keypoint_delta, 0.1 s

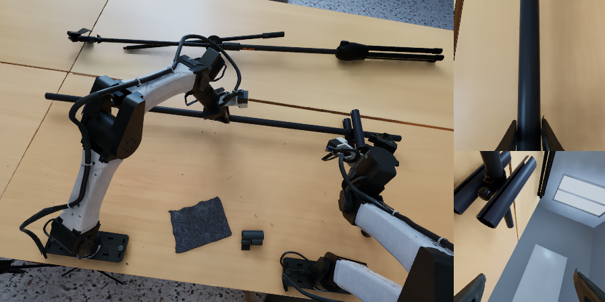R 473 569 281, 68 27 68, -3 -92 40, 91. L 54 674 433, 56 83 -7, -9 -3 -100, 23. Camera 716, 7 91 42, 100 -8 0

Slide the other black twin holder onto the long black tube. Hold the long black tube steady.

R501497500500501502497491502 L503503499500502523496501476
